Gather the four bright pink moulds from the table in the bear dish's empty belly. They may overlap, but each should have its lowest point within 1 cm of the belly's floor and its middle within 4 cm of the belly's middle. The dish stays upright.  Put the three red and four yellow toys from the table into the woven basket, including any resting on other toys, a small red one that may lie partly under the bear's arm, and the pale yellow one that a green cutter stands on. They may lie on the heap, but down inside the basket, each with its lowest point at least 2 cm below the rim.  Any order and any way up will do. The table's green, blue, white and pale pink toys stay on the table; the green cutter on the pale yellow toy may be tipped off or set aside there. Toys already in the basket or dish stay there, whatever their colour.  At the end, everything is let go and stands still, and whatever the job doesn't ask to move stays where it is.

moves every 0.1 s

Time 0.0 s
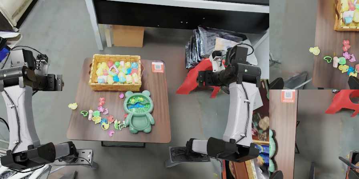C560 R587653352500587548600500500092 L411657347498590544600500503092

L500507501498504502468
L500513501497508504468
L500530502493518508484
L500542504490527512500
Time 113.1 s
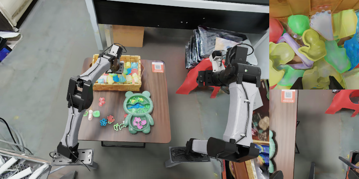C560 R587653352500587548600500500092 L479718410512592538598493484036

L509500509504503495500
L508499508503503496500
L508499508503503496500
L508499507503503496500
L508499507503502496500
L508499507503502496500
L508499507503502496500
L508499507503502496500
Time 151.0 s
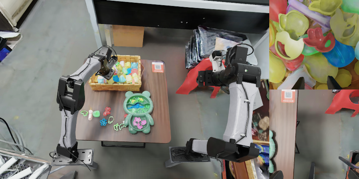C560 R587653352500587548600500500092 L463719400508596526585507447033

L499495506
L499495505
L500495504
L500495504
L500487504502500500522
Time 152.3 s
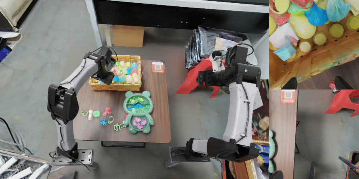C560 R587653352500587548600500500092 L464704376506599515589501455055

L496508404486482503500
L495517415488482504500
L497521426490483503500
L498524448495486502500
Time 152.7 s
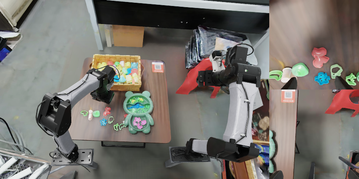C560 R587653352500587548600500500092 L462713348498600497594501467055

L501525468499488500500
L503516487503491498500
L504508497504494497500
L504498501505496497500
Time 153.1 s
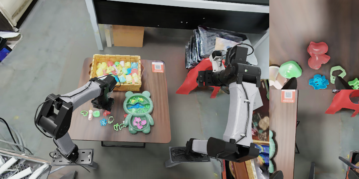C560 R587653352500587548600500500092 L462721342497600496596501473055

L503495500504497498500
L502494497502498499500
L501493495
L500493494
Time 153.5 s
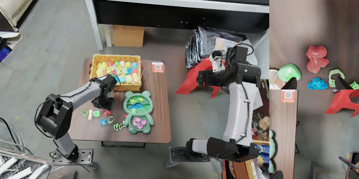C560 R587653352500587548600500500092 L463721344499600498597501474055

L500493494
L500493494
L500493494
L500493494
L500493495
L499494496
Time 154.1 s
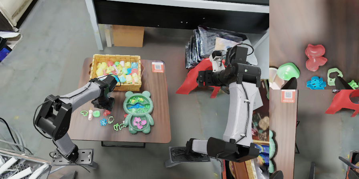C560 R587653352500587548600500500092 L463720343500600499597500475055

L498496496
L498499496
L498499496
L498499496
L498499496
L498499496
L498499496
L498499496
L498499496
L498499496
L498499497
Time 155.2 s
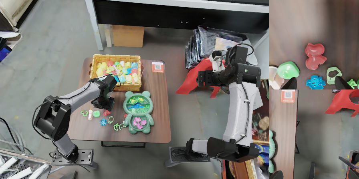C560 R587653352500587548600500500092 L463719343500600499597500475055

L498499498
hold
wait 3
L500506499
L500512499500499500500
